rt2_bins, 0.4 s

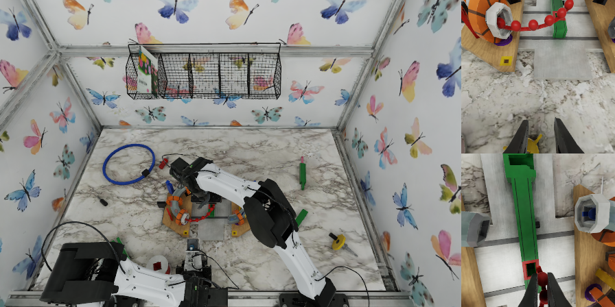R 328 4 71, 27 -19 -94, -9 -98 17, 12. L 128 45 39, 78 0 -62, 0 -100 1, 29. Camera -122 -60 883, 63 0 -78, 0 -100 0

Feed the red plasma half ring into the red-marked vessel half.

0 126 129 127 128 127 117 228 128 128 128 128 128 128 177
